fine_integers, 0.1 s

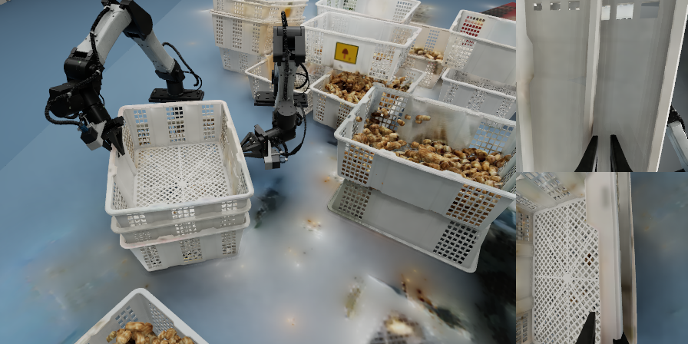R 473 -251 291, 36 43 -83, 25 -90 -36, 13. L 396 81 245, 54 -84 -8, 8 -4 100, 12. Camera 1200 188 911, -73 -4 -68, -6 100 0
47319,-25095,29085,-26552,-2356,-5754,1278,39634,8090,24509,15828,5054,3952,1182

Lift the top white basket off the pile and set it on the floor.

47775,-25634,32091,-26294,-2124,-6193,0,40028,7901,25185,15806,4824,4159,1174
